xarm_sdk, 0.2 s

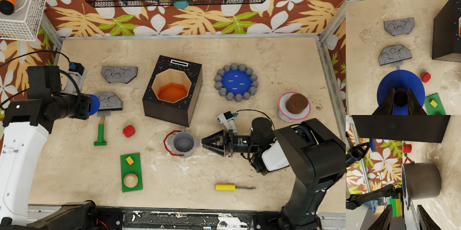R 249 -61 70, 5 99 -14, -2 -14 -99, 35. L 330 306 215, 53 -7 -84, -18 -98 -3, 20. Camera 3 0 866, 40 6 -91, 3 -100 -5
right.set_servo_cartesian([248.7, -60.8, 69.9, -98.2, 0.5, -3.2])
right.set_gripper_position(326)
left.set_servo_cartesian([329.7, 306.2, 215.0, -178.1, -32.3, -11.7])
left.set_gripper_position(185)

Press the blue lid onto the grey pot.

right.set_servo_cartesian([242.2, -84.2, 93.5, -99.5, 1.8, -2.8])
right.set_gripper_position(333)
left.set_servo_cartesian([329.8, 306.2, 215.3, -178.1, -32.4, -11.7])
left.set_gripper_position(0)
